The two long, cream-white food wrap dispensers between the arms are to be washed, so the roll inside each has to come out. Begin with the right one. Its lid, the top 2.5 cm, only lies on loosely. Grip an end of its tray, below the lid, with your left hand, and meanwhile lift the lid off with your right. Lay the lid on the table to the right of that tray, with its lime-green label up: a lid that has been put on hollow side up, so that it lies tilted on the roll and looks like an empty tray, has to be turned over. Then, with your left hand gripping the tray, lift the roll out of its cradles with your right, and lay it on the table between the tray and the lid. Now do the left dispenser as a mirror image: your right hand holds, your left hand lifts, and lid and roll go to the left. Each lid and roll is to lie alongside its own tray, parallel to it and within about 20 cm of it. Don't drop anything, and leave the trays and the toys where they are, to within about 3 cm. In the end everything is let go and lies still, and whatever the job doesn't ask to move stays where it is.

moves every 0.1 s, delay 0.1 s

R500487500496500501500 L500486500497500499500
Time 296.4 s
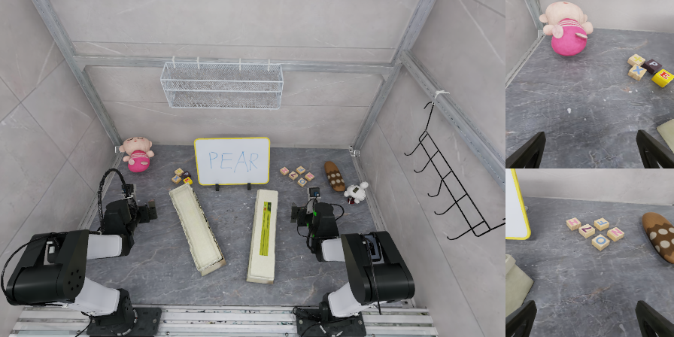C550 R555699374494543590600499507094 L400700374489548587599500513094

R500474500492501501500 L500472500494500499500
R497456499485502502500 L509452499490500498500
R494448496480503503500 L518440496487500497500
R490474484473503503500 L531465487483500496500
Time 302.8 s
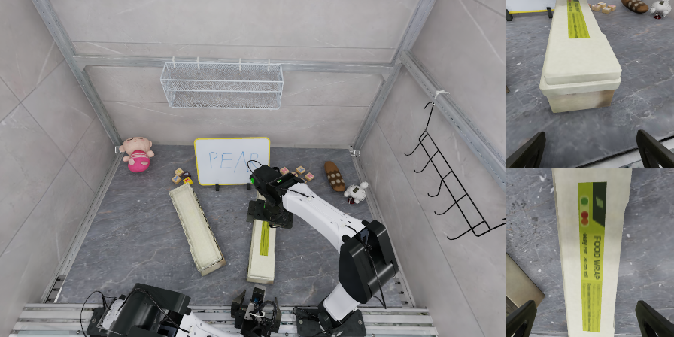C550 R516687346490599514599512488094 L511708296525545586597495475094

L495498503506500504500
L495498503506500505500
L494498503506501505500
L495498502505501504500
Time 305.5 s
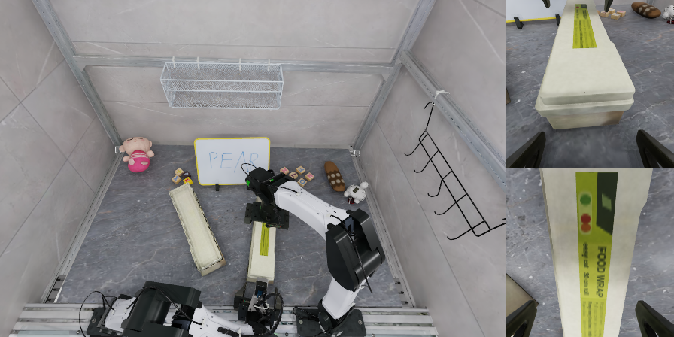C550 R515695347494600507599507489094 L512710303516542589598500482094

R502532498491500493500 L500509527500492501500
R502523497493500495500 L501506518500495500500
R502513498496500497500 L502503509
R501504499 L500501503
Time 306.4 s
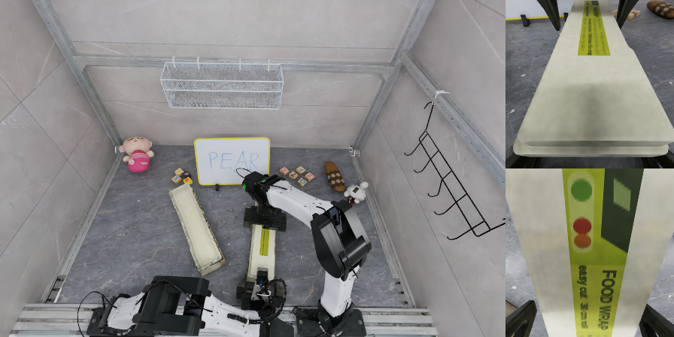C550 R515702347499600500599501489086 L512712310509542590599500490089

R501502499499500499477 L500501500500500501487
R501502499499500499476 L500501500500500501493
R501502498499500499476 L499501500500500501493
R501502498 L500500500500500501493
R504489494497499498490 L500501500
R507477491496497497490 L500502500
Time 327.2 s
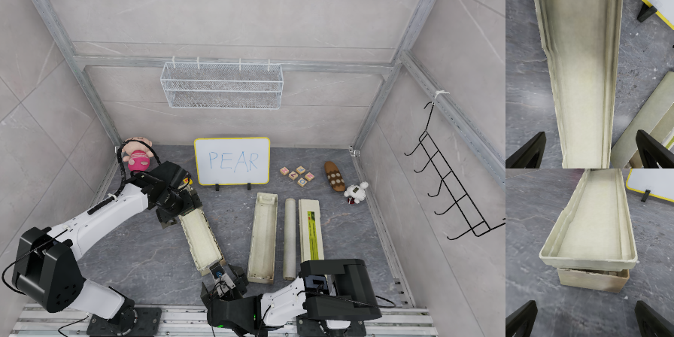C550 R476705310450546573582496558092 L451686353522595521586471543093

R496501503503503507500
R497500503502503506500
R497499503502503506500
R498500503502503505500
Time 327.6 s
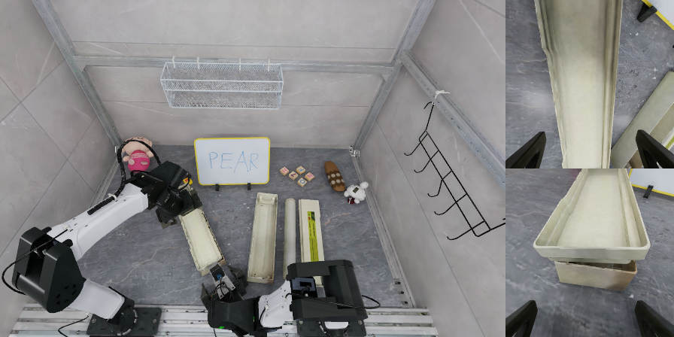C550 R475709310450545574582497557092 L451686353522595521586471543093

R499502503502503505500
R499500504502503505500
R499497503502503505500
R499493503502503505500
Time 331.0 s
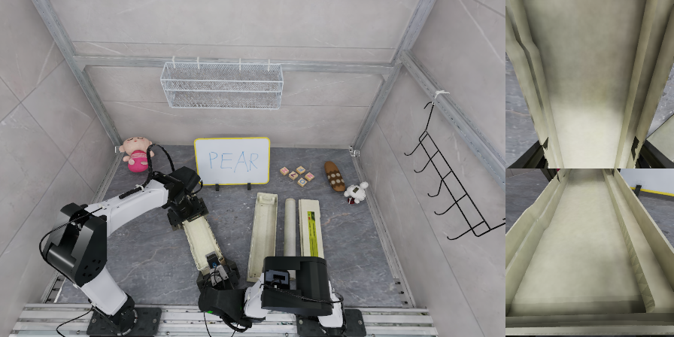C550 R471712321458542581589499546079 L454700353515599507588483545079

R500501499500500499492 L499502499499500501477
R500501499500500499492 L499502499499500501477
R500501499500500499492 L499502499
R500502499 L496493497497501501490
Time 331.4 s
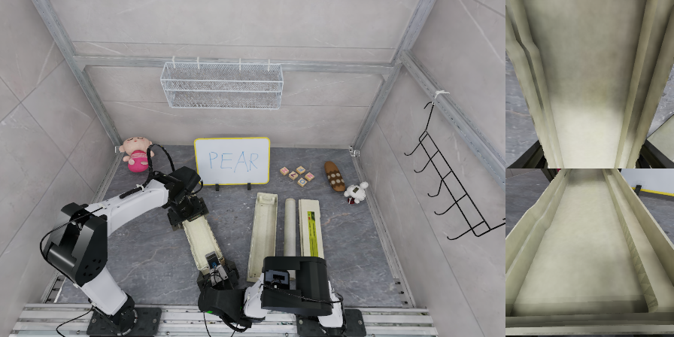C550 R471712321458542581589499546080 L454700353515599507588484545079

R500503500 L493484496495502501490
R501503499 L492473503496502500490
R501502499 L491465509499503498490
R501502499 L488464517502501496490
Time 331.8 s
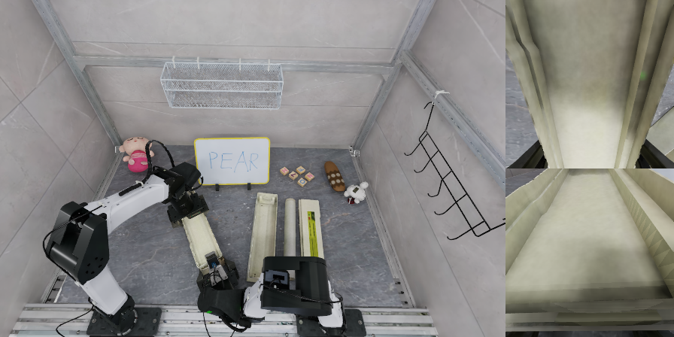C550 R471712321458542581589500546080 L454693355516599505588484544079

R501502499 L485466521504499495490
R501502499 L488475516503500496490
R501502499 L497476506505501491490
R501503499 L504475497506501487490
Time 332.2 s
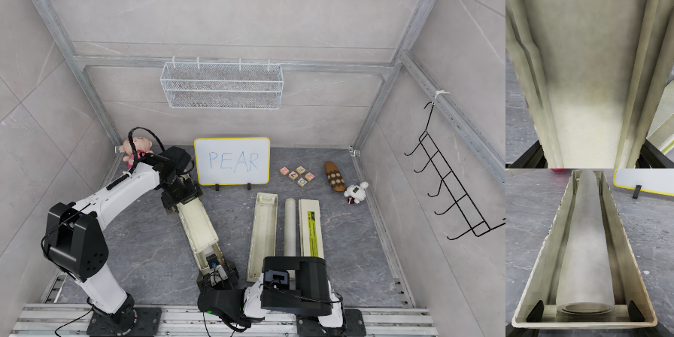C550 R471712321458542581589499546080 L451685361520597510586478545079

R501502500500500499514 L511472488509501482490
R501502500500500499514 L514466484513500478490
R506498490499497500511 L515466486514500478490
R510490481499494502500 L516469492514499480490
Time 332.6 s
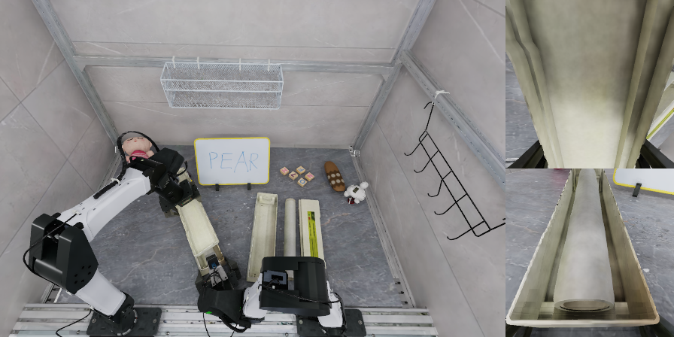C550 R471714320459542581589498546092 L454679355535593514582463543079

R513480476499494507500 L512478500511499485490
R512467478498496513500 L508485503508499490490
R504456488497500519500 L505488505506499493490
R501452497497503522500 L503489504505500495490
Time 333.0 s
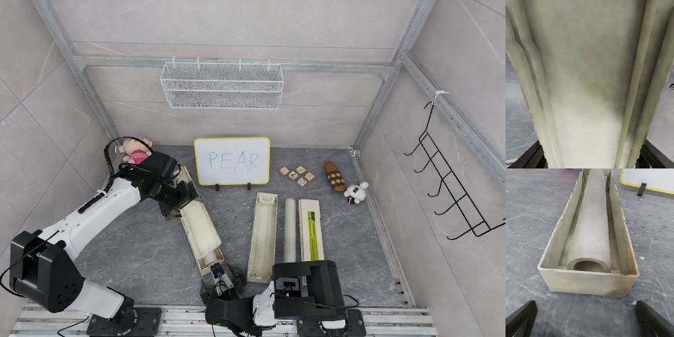C550 R475708312451541577585503553092 L456677354543588519577453542079

R501456502497506524500 L502490503505500496490
R504462503496507525500 L501490503505500496490
R505466503496508526500 L501491502504500497490
R505465502496508529500 L500492502503500498490
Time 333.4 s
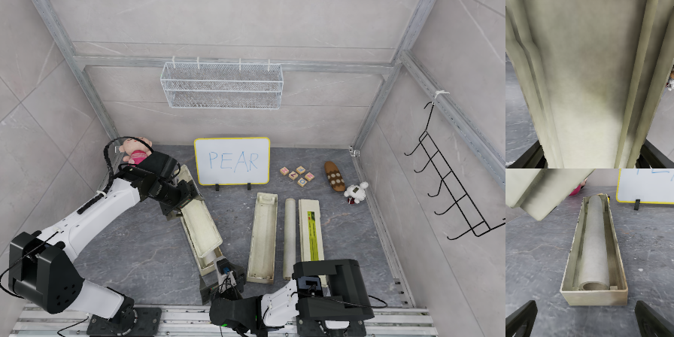C550 R475698312448533579585520548092 L457675355546587521576450541079

R505463502496508530500 L499496502
R505463502496508531500 L499499501
R505462503495508532500
R505461503495508532500
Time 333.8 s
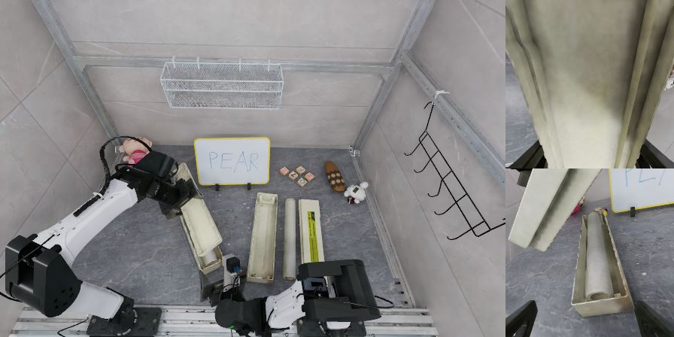C550 R475691312447522582581541542092 L457674355546586522576449541079

R505469502496506525500
R505470502496505524469
R506473502496505522469
R506474502496505521483
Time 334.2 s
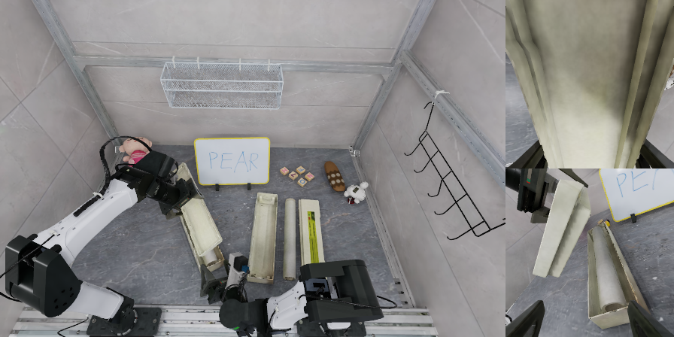C550 R476686313448515584575555537071 L457674355546586522576449541079

R506478501497503517500
R505480501497503516500
R505481501497502515500
R505480501497502516500
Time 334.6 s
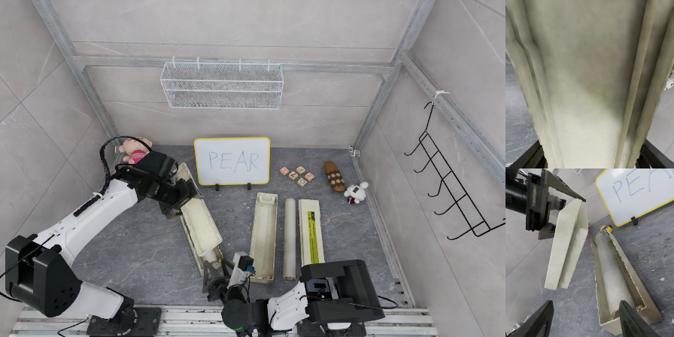C550 R476682313450510586568566532062 L457674355546586522576449541079

R505480501497502516500
R505480501497502516500
R505483501497501513500
R504486501498501510500
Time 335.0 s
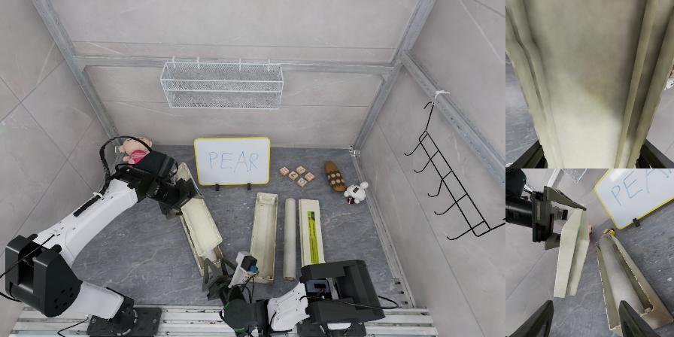C550 R477679313451506587562573530062 L457674355546586522576449541079

R503488500498500507500
R503490500499500506500
R502490500499499505500
R502491500499499505500
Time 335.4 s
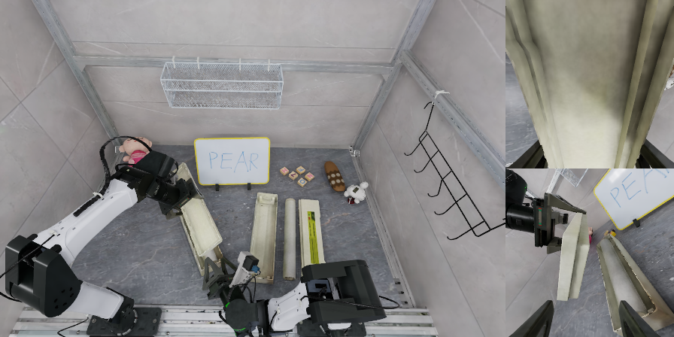C550 R477678313452505587560574529062 L457674355546586522576449541079

R502492500499499504500
R501496500
hold
hold
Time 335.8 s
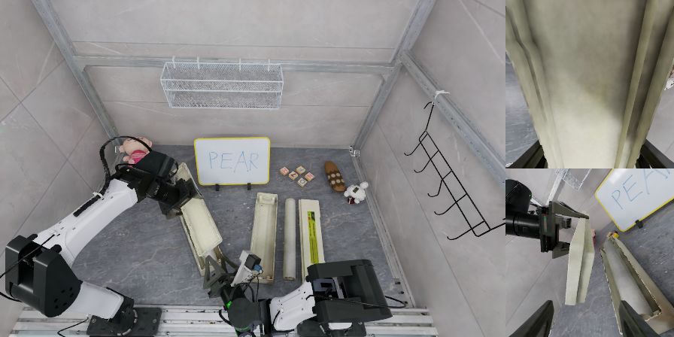C550 R478675313452504587557577528062 L457674355546586522576449541079

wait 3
R500497501499500503500
R499494503499501507500
R497491508498502510500
R494489513497503512500
R488492522498502509500
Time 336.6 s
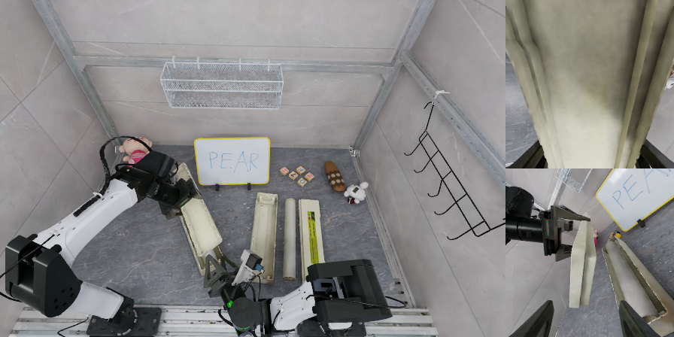C550 R478674314452502588553581527062 L457674355546586522576449541079

R482495528499501506500
R478498529
R477500526
R482500515500497501500
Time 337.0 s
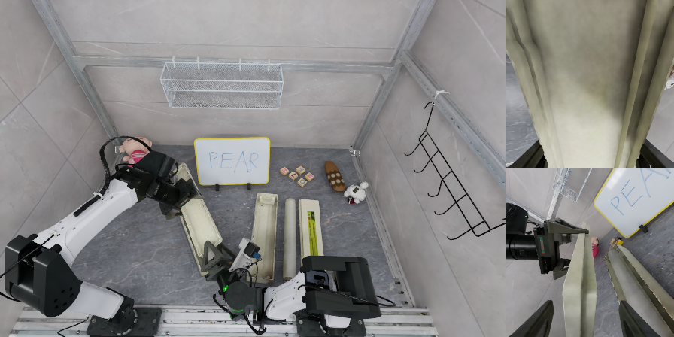C550 R475672324456500590549584524062 L457674355546586522576449541079

R487501506500497500500
R491502501
R492502500
R493502500500499499460
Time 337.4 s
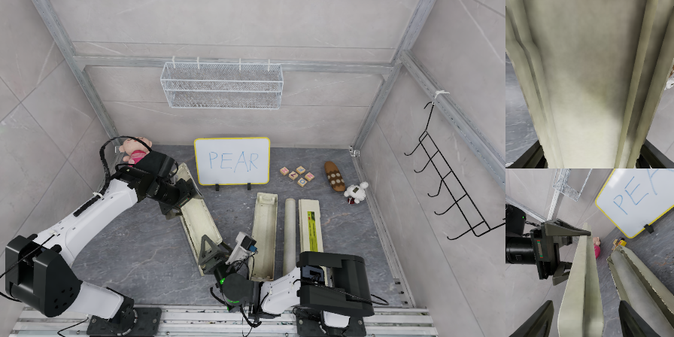C550 R473672326454500589548585524062 L457674355546586522576449541079

R494502501500499499460
R495502501500499499463
R497502500500500499483
R496501499500499498485
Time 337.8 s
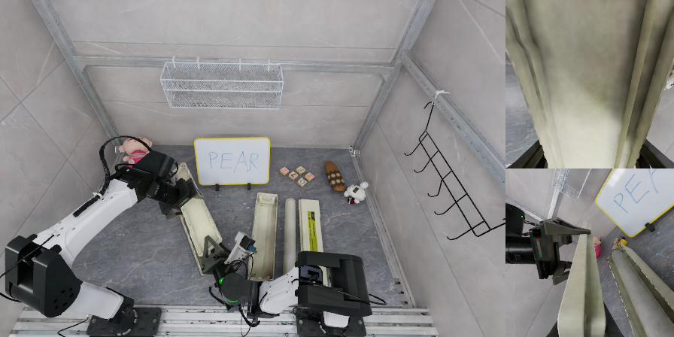C550 R472672327455500589547585524023 L457674355546586523576449540079

R497501499500499498485
R498501499501499498485
R498500499 L501501499499499499515
R498500499 L501501499499499499515
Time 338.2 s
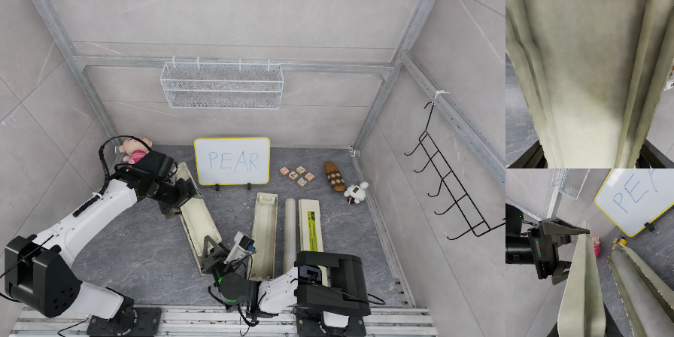C550 R472673327455501589547585523023 L456674355546586523576449540080

R498500499 L501500499499499499514
R501498500 L500501500
R501498500
R501498500
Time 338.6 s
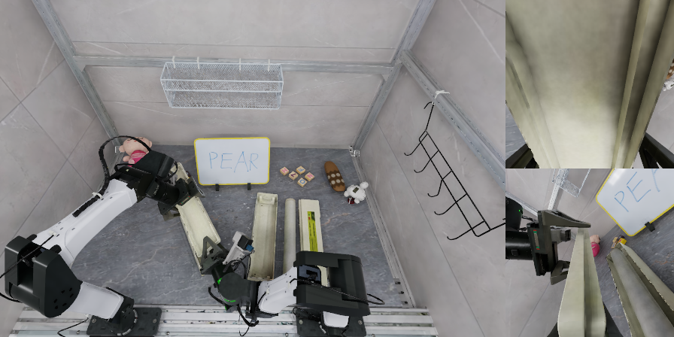C550 R471673326454501589550583525022 L456674355546586523576449541093

R501498500 L496491497
R501498500 L491482494
R501498500 L491481494
R502498500507501489490 L490478495501501501500
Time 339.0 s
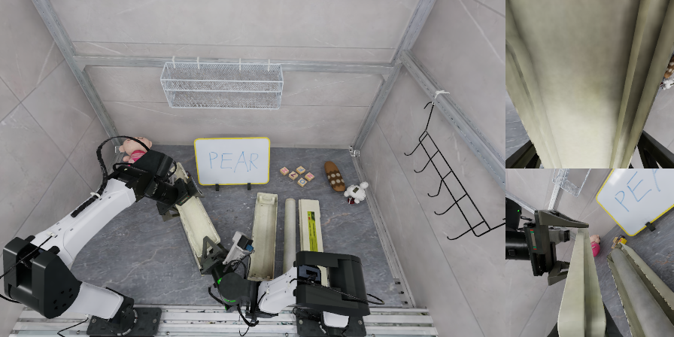C550 R471673326453501588549583525022 L455672354547586522575449542093

R502500500512501477490 L491480495501501503500
R501501500516501470490 L491482495501501503500
R501502500516501469490 L490485495501501503500
R501501500512501476490 L490491495501501504500
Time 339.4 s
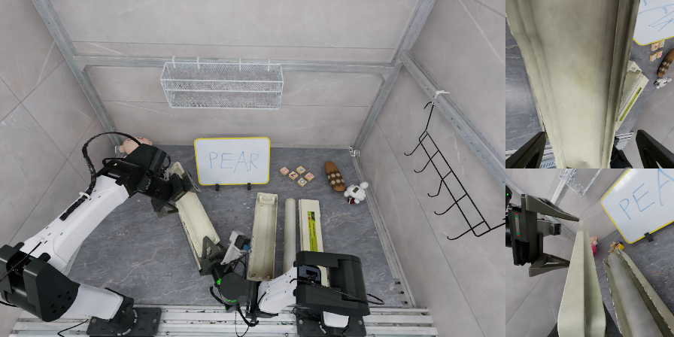C550 R471673326453500589565568534022 L454664353547585523574448542093

R501501500515501471490 L493494497500500507500
R501501500519501464490 L497495499501500511500
R501500500523501457490 L499495501501499514500
R501500500529501447490 L501499502500498516500
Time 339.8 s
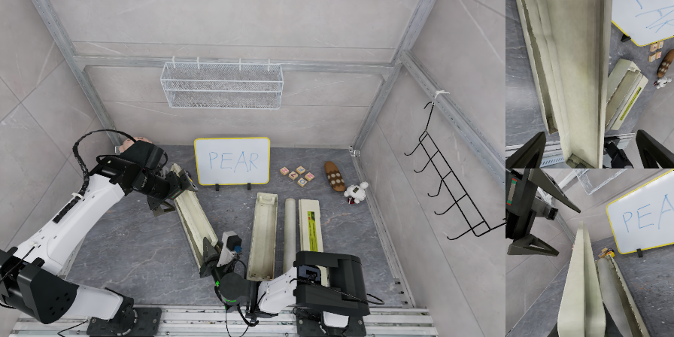C550 R471673326454501589582539543022 L454660352543587525577450540093

R501499500533501439490 L500504504498496517500
R501499500526500452490 L496509504497496514500
R501499500528501449490 L493510503497496511500
R501499500531500443490 L491510502498497508500
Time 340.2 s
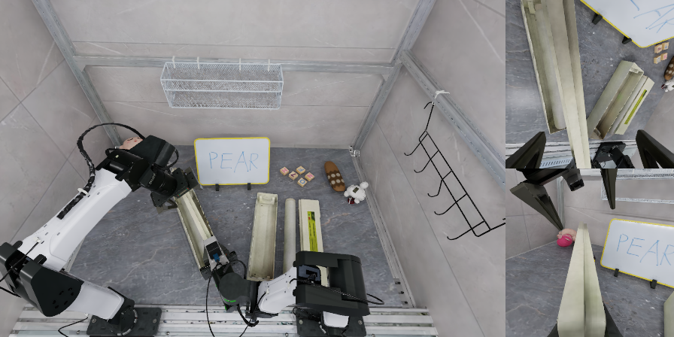C550 R471673326454502589587482546022 L455659352535590525581458541093

R501498500536500435490 L494508502499498507500
R502498500538501431490 L496507503499499505500
R502497500540501429490 L496507503499499505500
R502497500540501428490 L497506503499500504500
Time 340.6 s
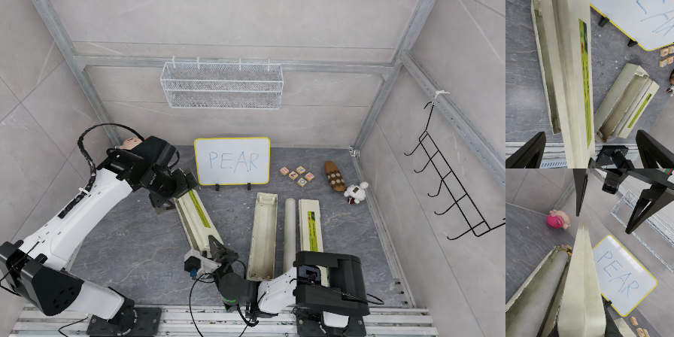C550 R471673326454502589560427533022 L454660352532591525581460543093

R502497500540500428490 L498504502
R502498500540501428490
R502497500529501448490
R502497500518501468490
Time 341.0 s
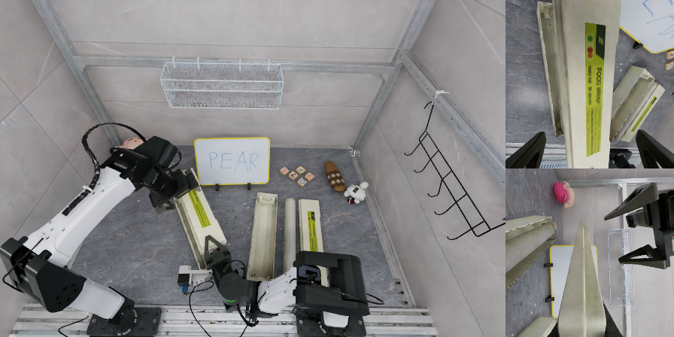C550 R471673326454502589496400500022 L453661353529593525582463544093

R502497500509501485490
R502497500505501493490
R502497500502501497490
R502497500
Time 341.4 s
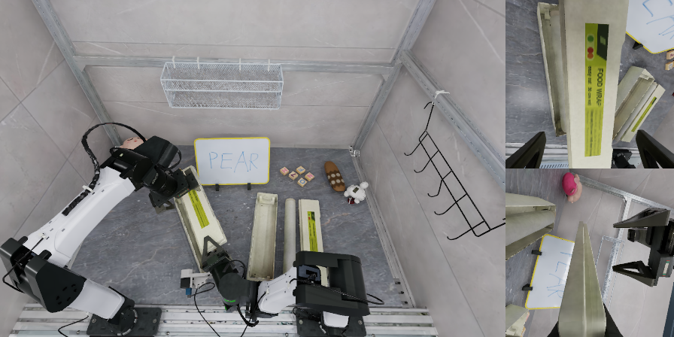C550 R471673326454502589475404489022 L453661353529593525582463544093

R502497500
R502497501
R501497501
R501497501
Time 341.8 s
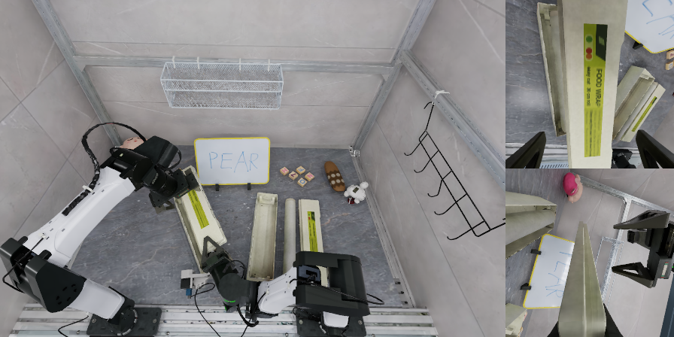C550 R471674326454502589473404488022 L453661353529593525582463543093

R501497501
R501497501
R501497501
R501497500
R501497500
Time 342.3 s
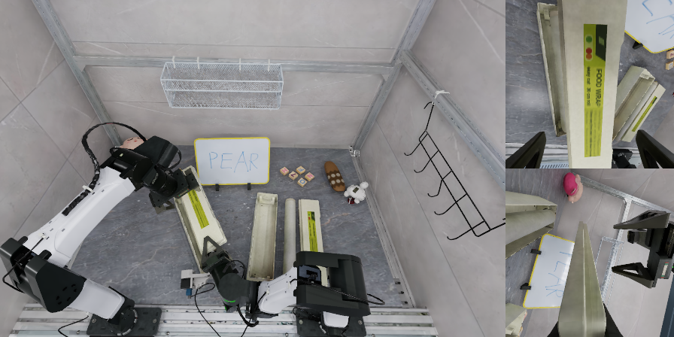C550 R471673326454502589474404488022 L453661353529593525582463543093

hold
hold
hold
hold
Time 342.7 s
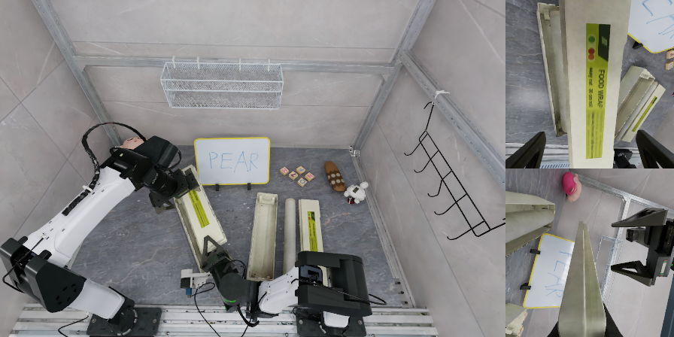C550 R471673326454502589475404489022 L453661353529593525582463543093

hold
L506513506496503498500
L512525512493506497500
L512524512493506497500
L508515509496504497500
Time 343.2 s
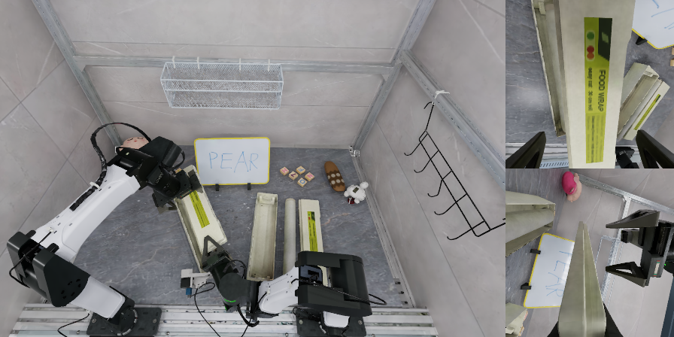C550 R471673326454502589475404489022 L456667354530594517584466542093

L503502505500501497500
L500496503502500497500
L499496503502500498500
L499497503
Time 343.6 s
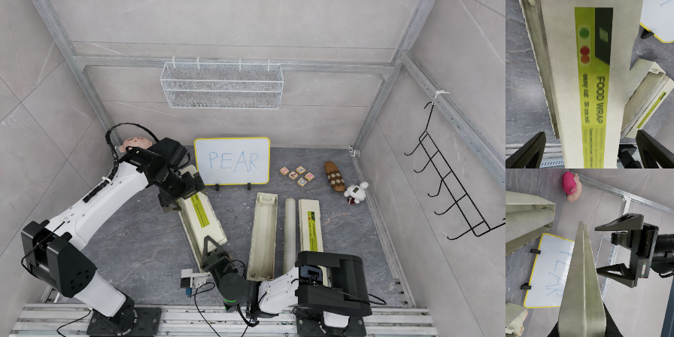C550 R471673326454502589475404489022 L457668355531594515585465540093

L498497502
L501505502499500500500
L504514502496501501500
L506522501493501503500
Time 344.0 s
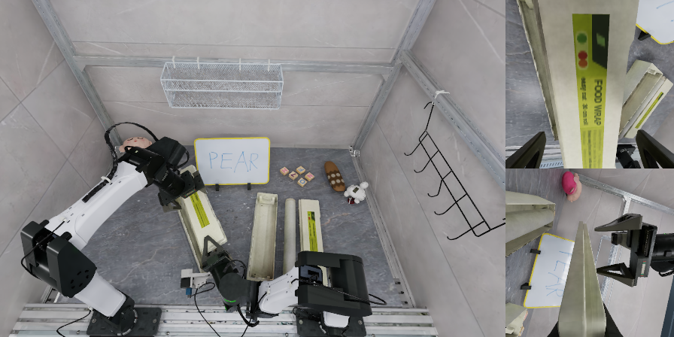C550 R471673326454502589475404489022 L457668356532593516584464540093

L508530501491502504500
L507525501492501504500
L505516500495501502500
L503508498497501501500
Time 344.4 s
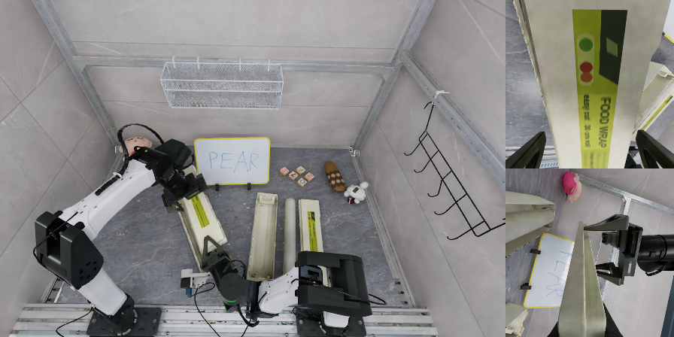C550 R471673326454502589475404489022 L458674357529595510585469542093

L503505498
L503505497
L503505497
L502505497498501501462
L502505498498501501462
